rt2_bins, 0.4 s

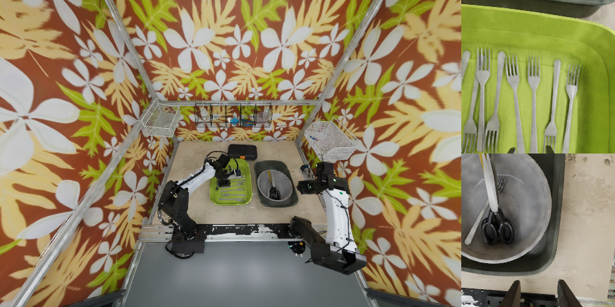R 185 -335 204, 36 3 -93, 8 -100 0, 35. L 261 79 113, 3 -36 -93, -99 -10 1, 28. Camera -119 64 893, 63 0 -78, -1 -100 0

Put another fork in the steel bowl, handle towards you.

0 128 128 128 128 128 128 161 128 104 78 128 128 128 181
